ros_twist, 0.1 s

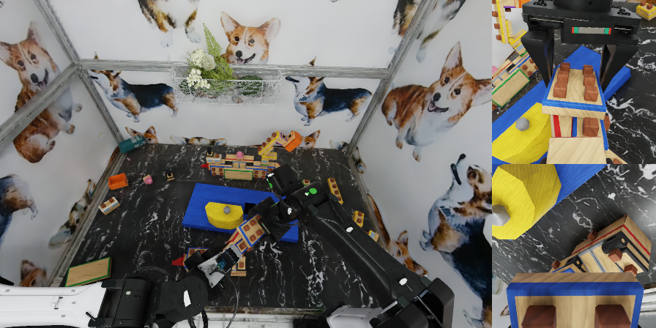R 233 -88 197, 8 51 -85, -70 -58 -42, 63. L 137 -15 253, 72 -57 -40, -69 -65 -33, 31. Camera -49 -51 803, 65 0 -76, 2 -100 2

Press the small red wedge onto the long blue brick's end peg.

right_twist: {linear: {x: 0.008, y: 0.007, z: 0.019}, angular: {x: 0.03, y: -0.07, z: -0.08}}
right_gripper: {position: 0.022}
left_twist: {linear: {x: -0.002, y: 0.003, z: 0.006}, angular: {x: -0.03, y: -0.02, z: -0.07}}
left_gripper: {position: 0.000}
